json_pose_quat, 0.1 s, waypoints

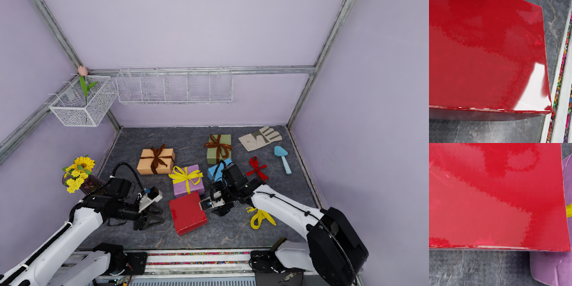R 205 -45 96, 5 69 -72, 87 33 37, 78. L 142 149 110, 2 -78 -62, -85 -34 40, 44. Camera -52 -64 791, 64 0 -77, -1 -100 -1
{"right": {"position": [0.205, -0.045, 0.096], "rotation": [0.165, -0.472, -0.800, -0.332], "gripper": 0.078}, "left": {"position": [0.142, 0.149, 0.110], "rotation": [0.375, 0.790, -0.433, 0.219], "gripper": 0.044}}

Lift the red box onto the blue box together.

{"right": {"position": [0.205, -0.035, 0.066], "rotation": [0.166, -0.469, -0.797, -0.343]}, "left": {"position": [0.142, 0.149, 0.070], "rotation": [0.377, 0.792, -0.429, 0.214], "gripper": 0.045}}
